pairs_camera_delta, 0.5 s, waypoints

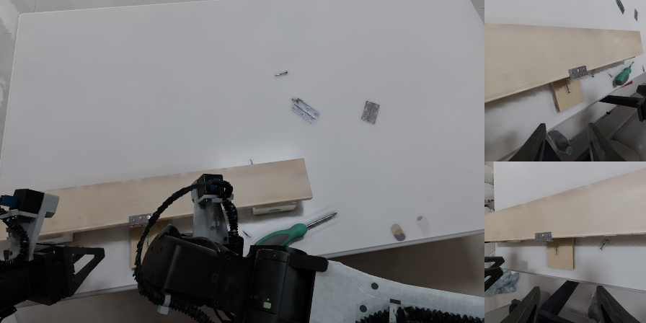R -86 128 499, -48 -3 88, 88 7 48, 60. L -240 142 504, 49 -10 86, 86 -7 -50, 45. Camera 641, 5 -38 -92

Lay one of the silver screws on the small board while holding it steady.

R: position x=+0 y=+0 z=-4 rotation rx=-0.3 ry=-0.2 rz=+0.1 grip=-1 | L: position x=+1 y=-3 z=-7 rotation rx=+0.5 ry=+0.2 rz=+0.2 grip=+1
